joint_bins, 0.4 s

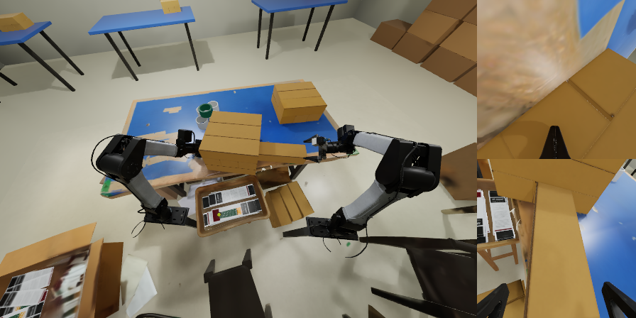R joints -9 107 69 -45 -60 -100, 367 -310 113, 20 85 -49, 96 -7 26, 95. L joints -11 104 47 11 27 -97, 399 242 43, 51 -57 -64, 76 -5 65, 0. Camera -84 3 717, 52 7 -85, 8 -100 -3

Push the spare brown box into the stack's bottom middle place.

128 128 128 127 129 127 255 128 128 128 129 128 128 0
